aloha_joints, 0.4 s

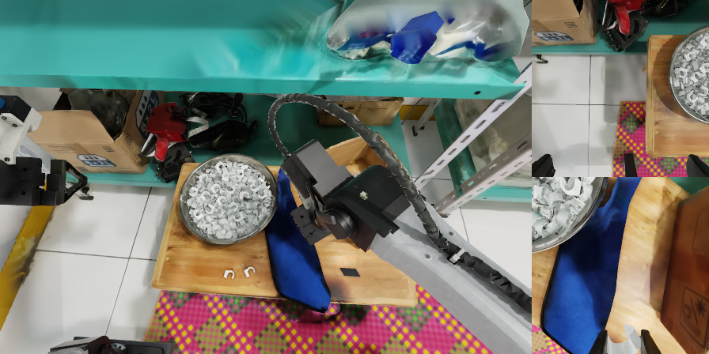R joints 41 95 86 -65 9 7, 289 -93 165, 31 6 -95, 53 -84 12, 24. L joints 12 78 97 -83 6 10, 280 349 294, 46 -1 -89, -1 -100 1, 93. Camera 97 -21 686, 46 5 -89, 6 -100 -3
[0.208, 1.356, 1.696, -1.445, 0.109, 0.181, 1.00, 0.719, 1.654, 1.496, -1.133, 0.158, 0.116, 0.26]

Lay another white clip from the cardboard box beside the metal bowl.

[0.208, 1.356, 1.696, -1.445, 0.109, 0.181, 1.00, 0.868, 1.739, 1.530, -1.069, 0.178, 0.117, 0.13]
